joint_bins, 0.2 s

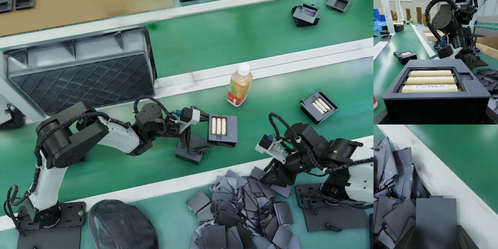R joints 46 47 12 -27 -28 5, 69 -234 26, -5 63 -78, 73 -51 -46, 45. L joints -57 126 56 69 42 0, 187 -75 118, -16 -99 -1, -99 16 1, 83. Camera -148 7 884, 43 -1 -90, -7 -100 -2

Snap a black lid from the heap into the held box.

128 122 129 128 128 128 92 128 128 128 128 128 128 163
